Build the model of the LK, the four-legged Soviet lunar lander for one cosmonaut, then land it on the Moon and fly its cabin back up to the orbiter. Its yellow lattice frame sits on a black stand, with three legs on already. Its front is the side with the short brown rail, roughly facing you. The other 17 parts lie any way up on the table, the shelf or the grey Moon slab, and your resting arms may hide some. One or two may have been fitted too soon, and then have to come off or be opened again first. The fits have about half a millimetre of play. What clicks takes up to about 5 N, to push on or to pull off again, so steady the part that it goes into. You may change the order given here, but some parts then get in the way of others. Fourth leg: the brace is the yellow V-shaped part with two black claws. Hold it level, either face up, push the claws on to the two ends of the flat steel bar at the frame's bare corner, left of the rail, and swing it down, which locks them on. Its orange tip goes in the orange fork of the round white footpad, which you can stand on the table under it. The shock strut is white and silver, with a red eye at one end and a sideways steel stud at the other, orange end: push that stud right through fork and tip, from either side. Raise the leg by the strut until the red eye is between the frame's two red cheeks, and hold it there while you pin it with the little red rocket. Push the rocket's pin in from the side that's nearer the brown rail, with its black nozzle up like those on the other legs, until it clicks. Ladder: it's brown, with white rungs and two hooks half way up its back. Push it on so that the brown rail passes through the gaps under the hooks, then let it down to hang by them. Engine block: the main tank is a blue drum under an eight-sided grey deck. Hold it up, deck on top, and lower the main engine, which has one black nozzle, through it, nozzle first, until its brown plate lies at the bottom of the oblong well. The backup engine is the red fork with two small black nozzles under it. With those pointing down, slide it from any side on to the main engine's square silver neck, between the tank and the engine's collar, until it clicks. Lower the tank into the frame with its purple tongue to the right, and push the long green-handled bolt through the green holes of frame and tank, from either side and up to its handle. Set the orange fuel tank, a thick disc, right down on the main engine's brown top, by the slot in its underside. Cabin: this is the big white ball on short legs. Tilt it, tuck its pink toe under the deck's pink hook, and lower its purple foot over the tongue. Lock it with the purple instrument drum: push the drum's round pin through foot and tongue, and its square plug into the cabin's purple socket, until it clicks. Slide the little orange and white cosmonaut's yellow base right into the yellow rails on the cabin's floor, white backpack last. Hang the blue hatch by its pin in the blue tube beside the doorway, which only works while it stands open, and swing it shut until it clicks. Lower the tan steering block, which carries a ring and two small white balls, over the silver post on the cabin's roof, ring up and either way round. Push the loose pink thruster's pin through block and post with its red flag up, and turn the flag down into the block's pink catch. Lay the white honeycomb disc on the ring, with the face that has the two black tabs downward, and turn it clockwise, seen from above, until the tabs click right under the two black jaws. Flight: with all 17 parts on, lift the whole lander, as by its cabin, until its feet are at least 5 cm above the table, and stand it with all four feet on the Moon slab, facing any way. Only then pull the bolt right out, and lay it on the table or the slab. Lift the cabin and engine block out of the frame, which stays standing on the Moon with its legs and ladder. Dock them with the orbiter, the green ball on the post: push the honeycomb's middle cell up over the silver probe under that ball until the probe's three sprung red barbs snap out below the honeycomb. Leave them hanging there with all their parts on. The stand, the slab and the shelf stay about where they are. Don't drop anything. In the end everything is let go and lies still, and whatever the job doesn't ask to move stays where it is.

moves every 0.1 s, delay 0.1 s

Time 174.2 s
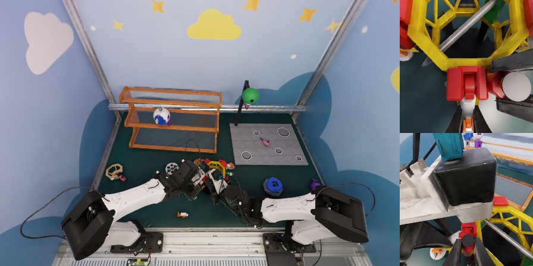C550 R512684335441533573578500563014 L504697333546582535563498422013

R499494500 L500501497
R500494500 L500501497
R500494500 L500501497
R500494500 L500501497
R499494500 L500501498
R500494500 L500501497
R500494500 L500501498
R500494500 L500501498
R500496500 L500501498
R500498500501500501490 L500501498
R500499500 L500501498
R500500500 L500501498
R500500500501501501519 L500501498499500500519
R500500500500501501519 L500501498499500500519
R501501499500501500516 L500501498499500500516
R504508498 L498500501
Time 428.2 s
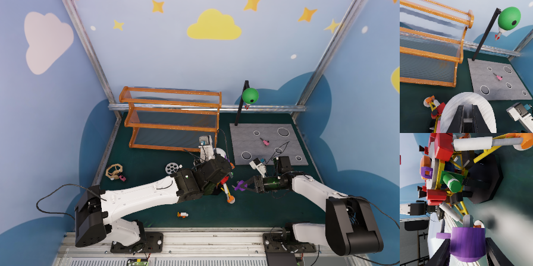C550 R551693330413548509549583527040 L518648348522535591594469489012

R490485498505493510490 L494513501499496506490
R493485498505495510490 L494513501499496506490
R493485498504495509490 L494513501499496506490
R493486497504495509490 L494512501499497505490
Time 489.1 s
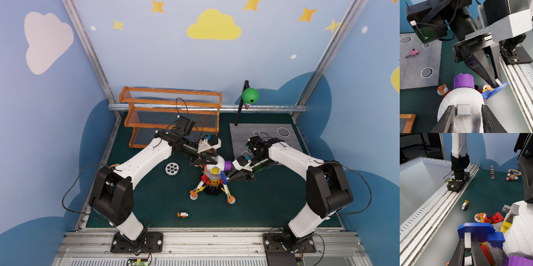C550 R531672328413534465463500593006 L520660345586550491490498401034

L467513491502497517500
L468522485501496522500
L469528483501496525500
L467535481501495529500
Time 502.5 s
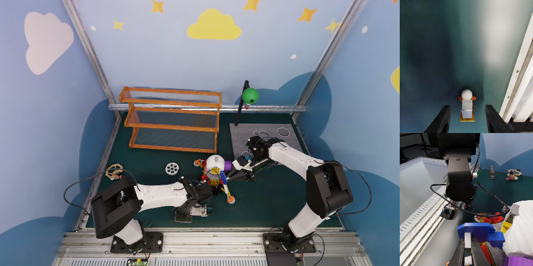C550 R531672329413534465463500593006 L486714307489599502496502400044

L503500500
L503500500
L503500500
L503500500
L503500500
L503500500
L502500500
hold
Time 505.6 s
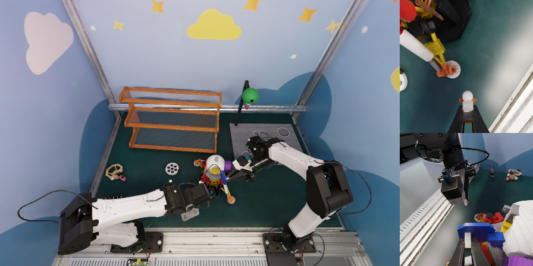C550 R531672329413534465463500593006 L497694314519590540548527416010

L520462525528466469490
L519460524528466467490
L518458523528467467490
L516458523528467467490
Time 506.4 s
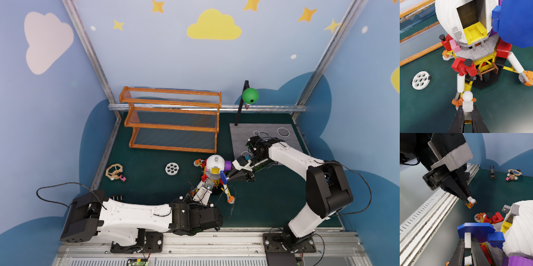C550 R531672329413534465463500593006 L508681321519551584592521466010

L528458517524477471490
L531464515520482476490
L522472515515487483490
L512479515511490488490
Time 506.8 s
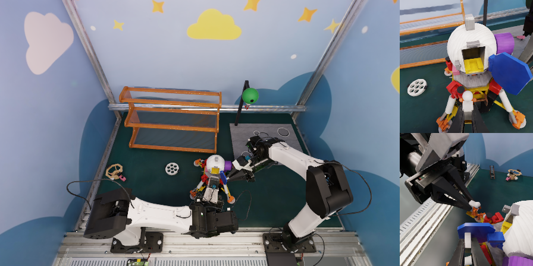C550 R531672329413534465463500593006 L517676325512534593599507485010

L504482511509493491490
L501483509508494493490
L502484505507496494490
L501485504506496495490
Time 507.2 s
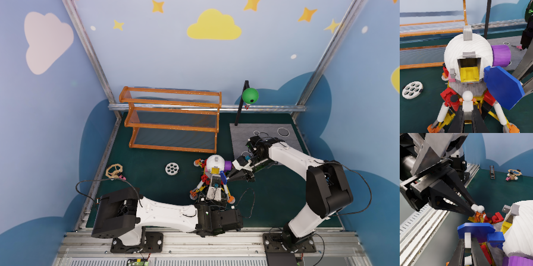C550 R531672329413534465463500593006 L518675327511531595599503488010

L501486504506496496490
L500486504505497496490
L500486504505497496490
L500485504505497496490
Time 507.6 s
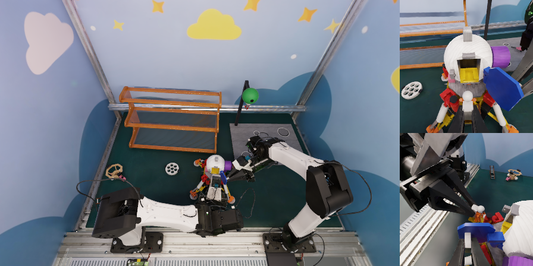C550 R531672329413534465463500593006 L518675327511531595599503488010

L500486503505497497490
L500486503505497497490
L500486503505497497490
L500486503505497497490
L500486503505497497490
L500486503505497497490
L500486503505497497490
L500486503505497497490
L500487503505497497490
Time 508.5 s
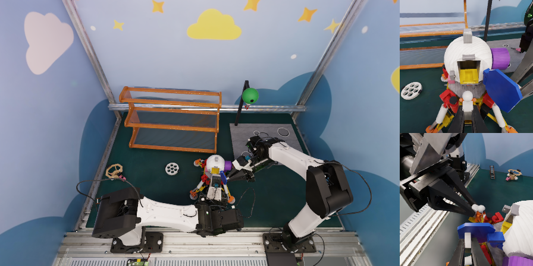C550 R531672329413534465463500593006 L519674327510529595599502489010

L499491502503498498490
L499495502
L499497501
L499497501
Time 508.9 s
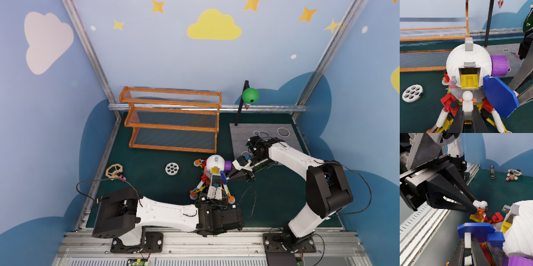C550 R531672329413534465463500593006 L518672328509527596600501490010

L500497501
L500497501
L500497501
L500498501
L500497501
L500498500
L500498500
L500498500
L503497504502500498490
L506496508503500497490
L506498511503500498490
L504501512503500500490
L502505511503501502490
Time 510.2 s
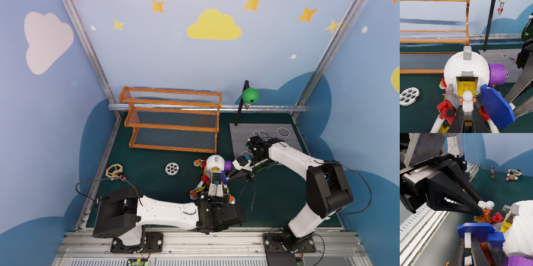C550 R531672329413534465463500593006 L520670331509524597600497492010

L502507510503501502490
L502507508502501502490
L502507507
L501508507501501502490
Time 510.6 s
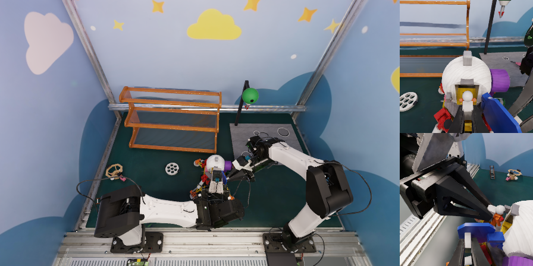C550 R531672329413534465463500593006 L521670334508521597600497492010

L499510506501501503490
L500510504500501503490
L500508501500502503490
L501507500
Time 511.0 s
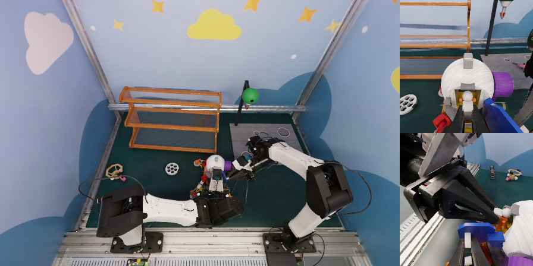C550 R531672329413534465463500593006 L521671336508520598600498493010

L500507499
L500507499
L499508499
L499508499
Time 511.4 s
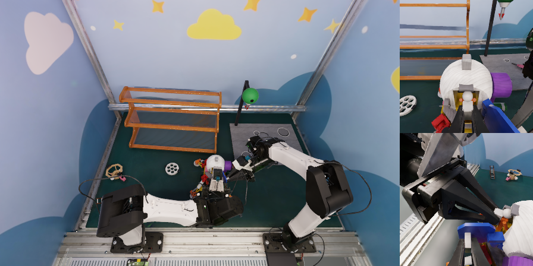C550 R531672329413534465463500593006 L521671336508519598600498492010

L499508499
L499508499
L499508499
L499507499
L500506500
L500506500
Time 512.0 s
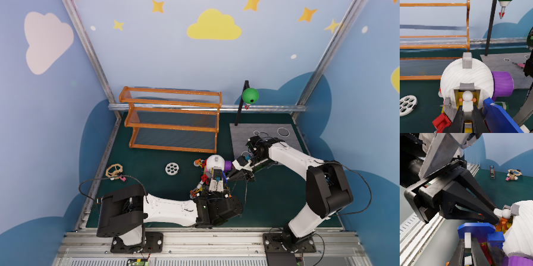C550 R531672329413534465463500593006 L520671336508519598600499492010

L500506500
L500506499
L500506499
L500505499
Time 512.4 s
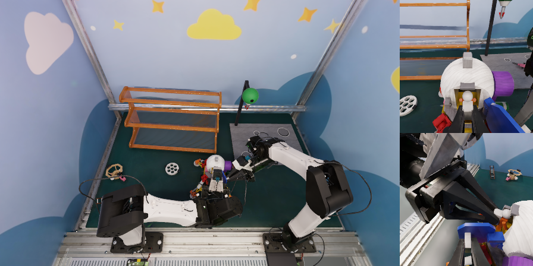C550 R531672329413534465463500593006 L520671336508519598600499492010

L501505499
L501505499
L501505499
L501504499
L501505499
L501504499
L501504499
L501503499
L502503499
L502503499
L502503499
L502503499
L502503500
L502503499
L501502500
hold
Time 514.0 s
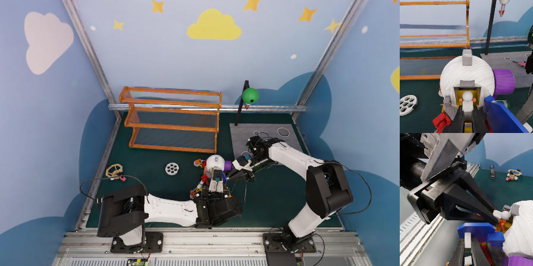C550 R531672329413534465463500593006 L520672336508520598600500491010

hold
hold
hold
hold
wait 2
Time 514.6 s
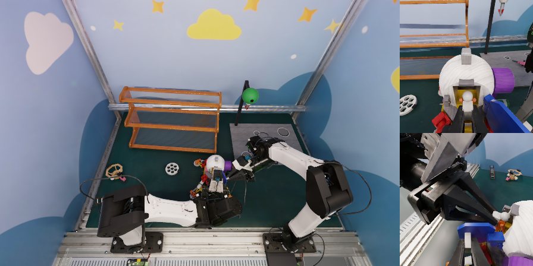C550 R531672329413534465463500593006 L521673336509520597600500491010

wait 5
L499500501
hold
hold
hold
hold
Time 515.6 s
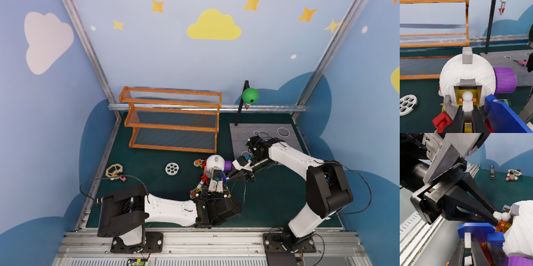C550 R531672329413534465463500593006 L520673336509520597600501491010

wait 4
L501499502
L502498505
L501499507
L501500508
L501501505
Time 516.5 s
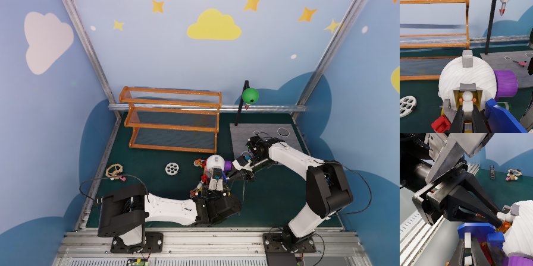C550 R531672329413534465463500593006 L520672338509520597600500491010

L501501503
hold
hold
hold
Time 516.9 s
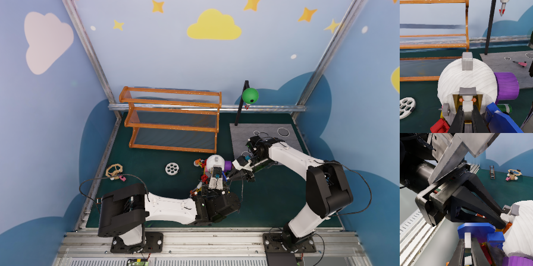C550 R531672329413534465463500593006 L520672338509521597600500491010

hold
L501501503
L501501505
L501501506
L501500506
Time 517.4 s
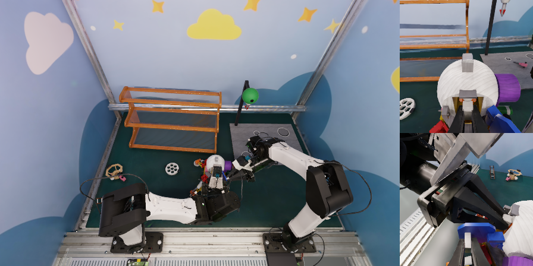C550 R531672329413534465463500593006 L521672340509520597600500491010

L501501506
L501501507
L500501505
L500501503
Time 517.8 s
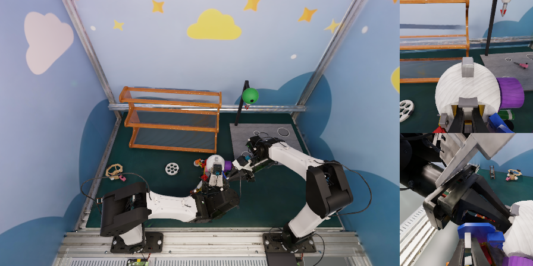C550 R531672329413534465463500593006 L521672342509520597600500491010

hold
hold
hold
hold
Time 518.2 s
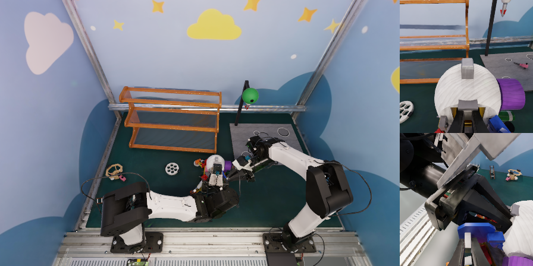C550 R531672329413534465463500593006 L521673342509520597600500490010

hold
L500501500
hold
hold
L500501500500500500514
L500501500500500500509
L500501500500500500507
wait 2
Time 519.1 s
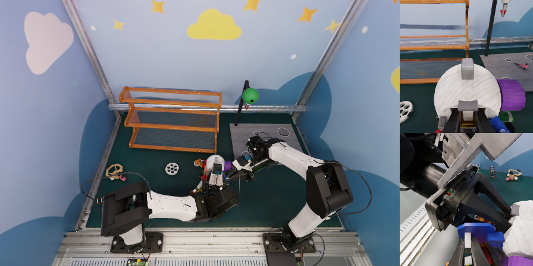C550 R531672329413534465463500593006 L521673342509520598600500491019

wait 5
L498502496500499501500
L496502493
L495502488500498502500
L493502484500497502500
L493500480
L494496480
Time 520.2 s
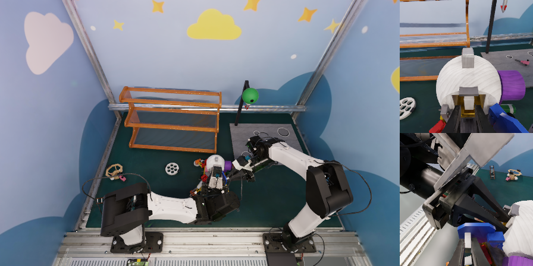C550 R531672329413534465463500593006 L520675338508522597600503491019

L496492483501498498500
L497489490502498497500
L498487492502498496500
L499485492502498496500
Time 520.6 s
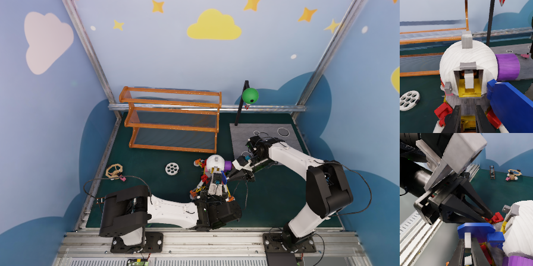C550 R531672329413534465463500593006 L519677334508523597599504491019

L500484490502499496500
L501484491502499496500
L500484492503499496500
L500483492503499495500
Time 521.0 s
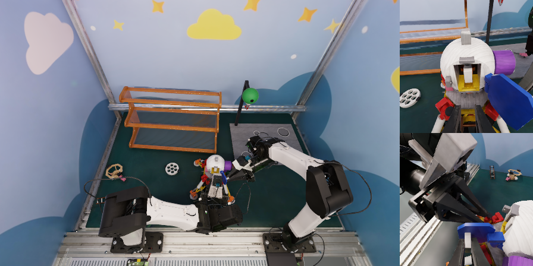C550 R531672329413534465463500593006 L519677331509523597599505490019

L501483494503499495500
L500483496502498495500
L500483498502498495500
L500483499502498496500
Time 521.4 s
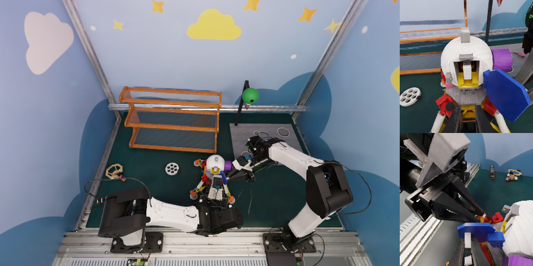C550 R531672329413534465463500593006 L519677330509522597599504490019

L500485499502498496500
L500485499502499496500
L501485499503499496500
L501485499503499496500
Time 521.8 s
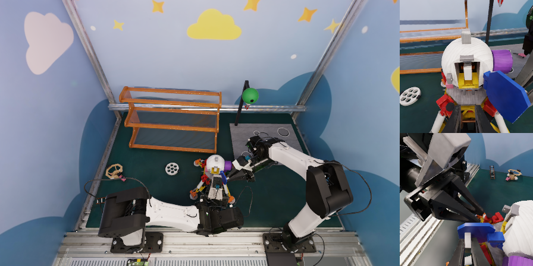C550 R531672329413534465463500593006 L519677330509523597599503490019

L500485499503499496500
L500486499502499497500
L500486498502499497500
L499486498502499497500
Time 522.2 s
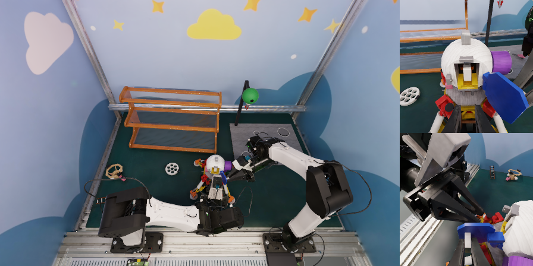C550 R531672329413534465463500593006 L520676330509522597600503490019

L500486498502499498500
L500486499502499497500
L500486499502499497500
L501485499502499496500
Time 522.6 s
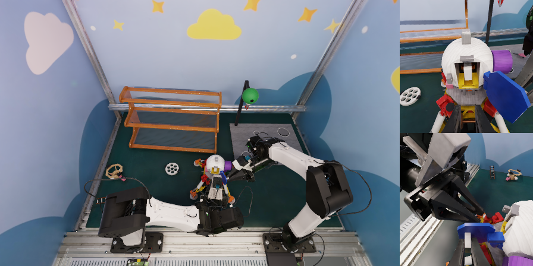C550 R531672329413534465463500593006 L519676330509523597599503490019

L501485498502499496500
L489490499501496498500
L477494500499493499500
L466494502498490498500
L460492504498488497500
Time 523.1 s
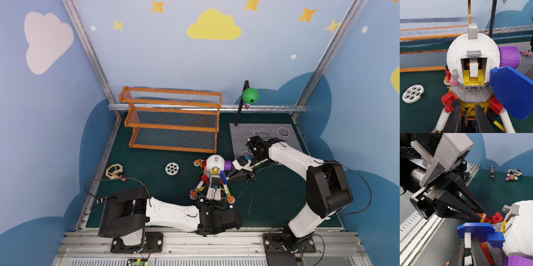C550 R531672329413534465463500593006 L515679330505525597600505494019

L454491506497486497500
L449493508496485497500
L440496511494482498500
L433499513492480498500
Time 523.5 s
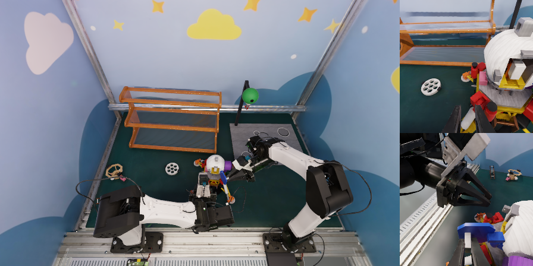C550 R531672329413534465463500593006 L502678333491529595600502509019

L424505516490479499500
L420510517489479500500
L420513517488480499500
L424514517489481497500
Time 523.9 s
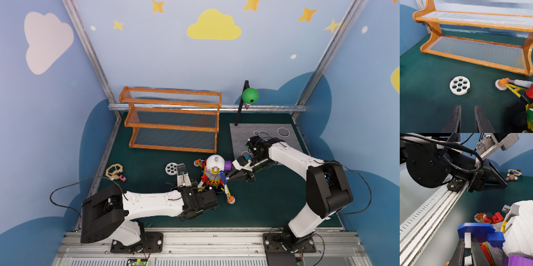C550 R531672329413534465463500593006 L476681340468538587594502534019

L427515517490483496511
L429516517492484494511
L433515517494485494525
L438514519496487493519
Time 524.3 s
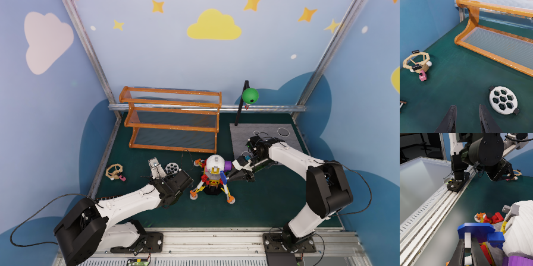C550 R531672329413534465463500593006 L448687345448547571581502558038

L440514520497487493530
L440513522498487493520
L439514521499486494530
L437516521498486496520
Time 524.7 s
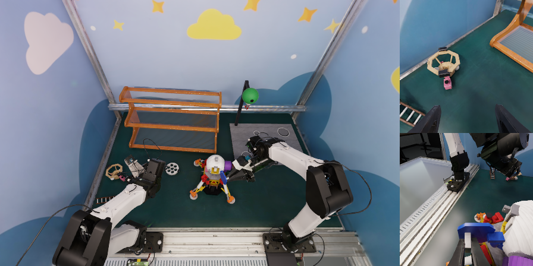C550 R531672329413534465463500593006 L423694349435554554565502576076

L447516518498490497517
L458512518500493498507
L475505518502498499500
L484501517503499499500
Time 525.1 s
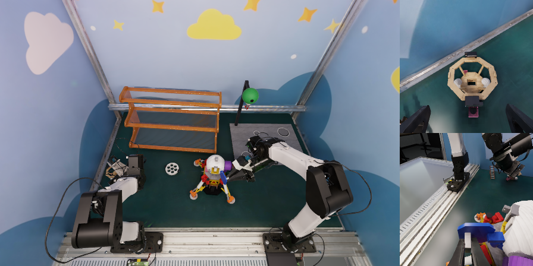C550 R531672329413534465463500593006 L407703349430560539553508585092

L492495516504501500500
L496491514505501500500
L499488513505502500500
L500489512505501500500
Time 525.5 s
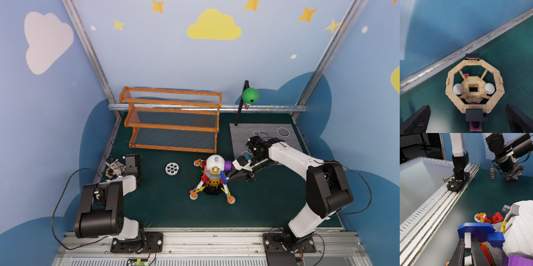C550 R531672329413534465463500593006 L405705350430560539553508584092

L500489511505501500500
L499489510505500500500
L500489510505500500500
L500489510504500500500
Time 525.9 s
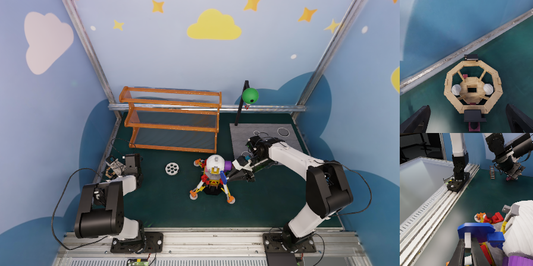C550 R531672329413534465463500593006 L405705351430560539553507584092

L499490510504500500500
L499490509504500500500
L500490509504500500500
L500491508504500500500
L500491508504500500500
L500491508504500500500
L500491508504500500500
L500491508504501500500
L500491508504500500500
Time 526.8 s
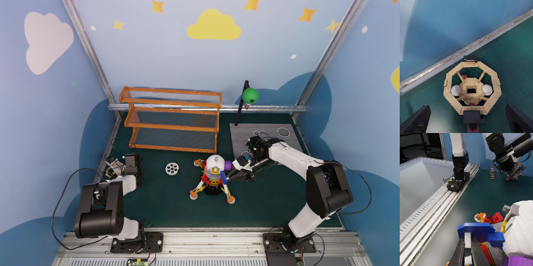C550 R531672329413534465463500593006 L405704351430560539553507584092

L500492507503500500500
L500493506
L500494504
L500496503
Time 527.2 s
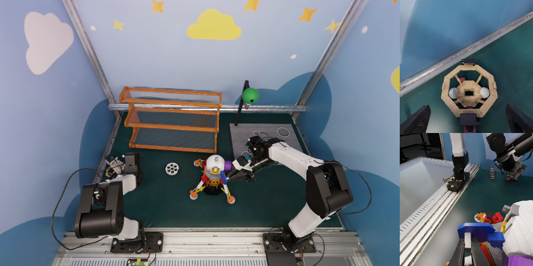C550 R531672329413534465463500593006 L405703352430559540553506584092

L500496503
L500496503
L500496503
L500496503
L500496502
L500497501
hold
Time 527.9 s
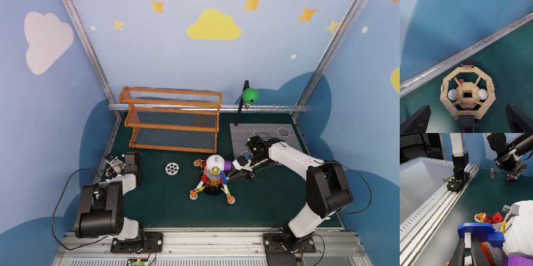C550 R531672329413534465463500593006 L405702353430559541553505584092

hold
L497500504501501499500
L493502507501501498500
L489504509
L488507511
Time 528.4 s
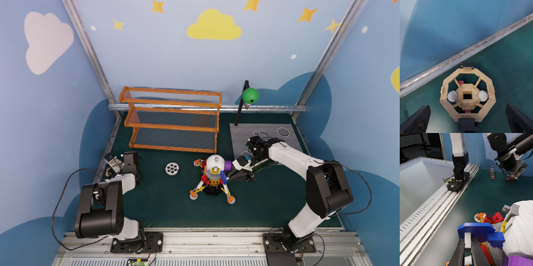C550 R531672329413534465463500593006 L403702354431559541553503585092

L490510510
L491509509
L493506509
L493505508
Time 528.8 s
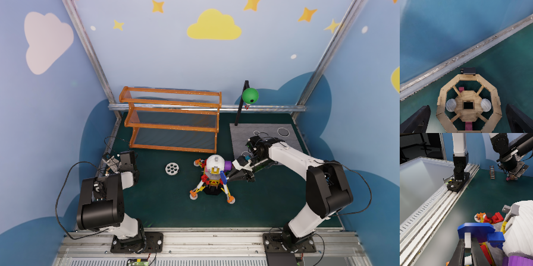C550 R531672329413534465463500593006 L400705356431560540553504585092

L493505507500501500500
L493507505
L494507505
L496505503
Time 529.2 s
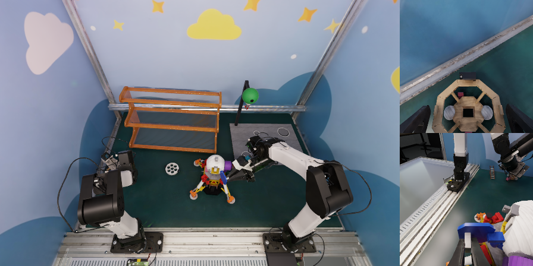C550 R531672329413534465463500593006 L398707357431561540553503585092

L498503503
L499501503
L499502502
L499502502
